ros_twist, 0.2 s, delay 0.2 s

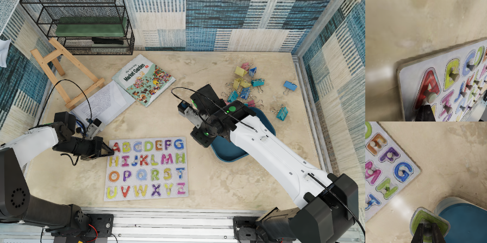R 291 -91 132, 20 21 -96, 78 -63 2, 8. L 248 243 18, 3 -65 -76, 6 -76 65, 0. Camera 47 -41 791, 40 2 -92, 2 -100 -1

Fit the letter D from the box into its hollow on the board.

right_twist: {linear: {x: -0.003, y: 0.128, z: -0.002}, angular: {x: -0.04, y: 0.02, z: 0.70}}
right_gripper: {position: 0.000}
left_twist: {linear: {x: 0.000, y: 0.000, z: 0.000}, angular: {x: 0.00, y: 0.00, z: 0.00}}
left_gripper: {position: 0.000}
